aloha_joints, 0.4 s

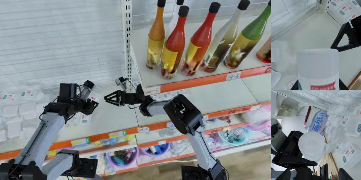R joints 45 135 78 62 -54 73, 305 184 154, -15 99 5, 33 10 -94, 73. L joints -1 59 42 -36 18 17, 280 254 154, 57 -32 -76, -43 -90 6, 47. Camera -112 27 885, 55 2 -83, 7 -100 2
[-0.010, 1.037, 0.740, -0.624, 0.321, 0.297, 0.50, 0.782, 2.357, 1.358, 1.083, -0.940, 1.283, 0.78]

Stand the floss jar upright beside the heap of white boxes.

[-0.005, 1.010, 0.713, -0.628, 0.359, 0.322, 0.03, 0.783, 2.373, 1.385, 1.063, -0.932, 1.277, 0.77]
